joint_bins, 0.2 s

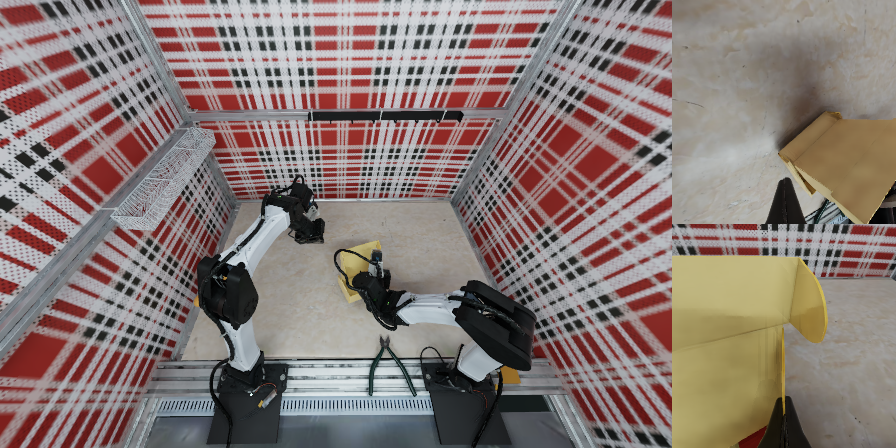R joints 54 99 41 21 56 29, 328 -84 99, 93 -13 -35, -11 -99 5, 2. L joints -19 109 103 -66 23 -19, 382 107 179, 14 -45 -88, -8 -89 44, 0. Camera -54 54 799, 64 0 -77, 0 -100 -1

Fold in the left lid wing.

132 138 119 164 138 115 0 128 128 128 128 128 128 0
